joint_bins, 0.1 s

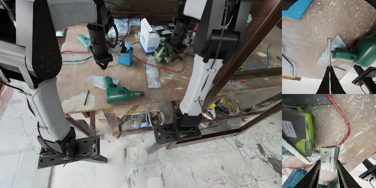R joints -10 116 97 -74 0 56, 372 -286 86, -5 0 -100, -91 -41 4, 39. L joints -25 112 93 -73 0 46, 329 71 93, -3 2 -100, -94 -34 2, 4. Camera -95 15 525, 50 -18 -85, -19 -98 9

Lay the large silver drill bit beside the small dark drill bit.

128 136 142 120 128 118 0 130 121 123 127 128 121 0
